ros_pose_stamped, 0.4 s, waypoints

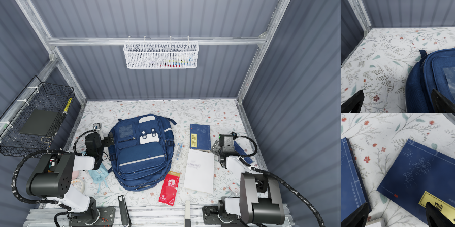R 309 -353 52, 57 -23 -79, -52 -84 -13, 77. L 401 339 87, 89 20 -41, 17 -98 -11, 93. Camera -114 -67 903, 63 0 -78, -1 -100 -1
right_pose: {position: {x: 0.3094, y: -0.3532, z: 0.0518}, orientation: {x: 0.904, y: -0.277, z: 0.325, w: 0.030}}
right_gripper: {position: 0.0767}
left_pose: {position: {x: 0.4015, y: 0.3385, z: 0.0868}, orientation: {x: -0.838, y: -0.042, z: -0.536, w: 0.095}}
left_gripper: {position: 0.0928}

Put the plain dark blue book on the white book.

right_pose: {position: {x: 0.2417, y: -0.3497, z: 0.0495}, orientation: {x: 0.869, y: -0.487, z: 0.071, w: 0.048}}
right_gripper: {position: 0.0759}
